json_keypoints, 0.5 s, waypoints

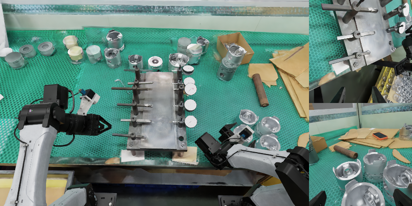R 259 -312 138, 65 -75 -9, -76 -64 -10, 94. L 217 230 261, 30 -59 -75, -25 -81 54, 37. Camera -82 47 857, 56 1 -83, 2 -100 0
{"right": {"points": [180.8, -221.4, 149.3, 302.3, -275.0, 143.7, 215.8, -348.4, 132.2]}, "left": {"points": [181.3, 300.6, 350.7, 209.6, 206.4, 276.1, 224.1, 252.7, 245.3]}}

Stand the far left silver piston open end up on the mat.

{"right": {"points": [116.7, -220.8, 239.7, 247.0, -238.0, 219.7, 185.0, -334.1, 226.2]}, "left": {"points": [181.0, 300.6, 350.6, 209.6, 206.1, 276.5, 224.2, 252.8, 245.3]}}
